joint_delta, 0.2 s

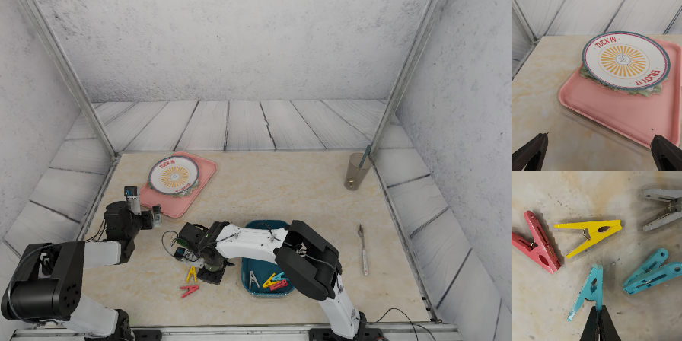R joints 64 118 85 -49 -1 -12, 183 75 36, 5 15 -99, 97 -26 1, 4. L joints 3 88 26 34 0 1, 390 326 89, 89 5 -45, 4 -100 -2, 93. Camera -153 -57 875, 67 0 -74, -1 -100 0

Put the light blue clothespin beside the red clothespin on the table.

R500511488513492488496 L500500500500500500501
